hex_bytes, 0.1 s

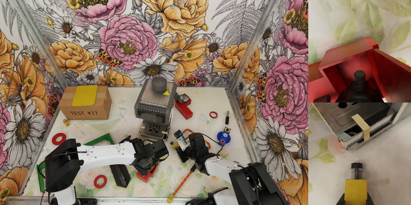R 121 842 392, -43 70 57, 79 -2 61, 22. L -29 820 290, 11 98 17, 71 -19 68, 33. Camera 883, 0 77 64, 100 1 0

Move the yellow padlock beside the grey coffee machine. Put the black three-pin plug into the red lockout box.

8088047FF800800800D6C7FD802819800800800B86
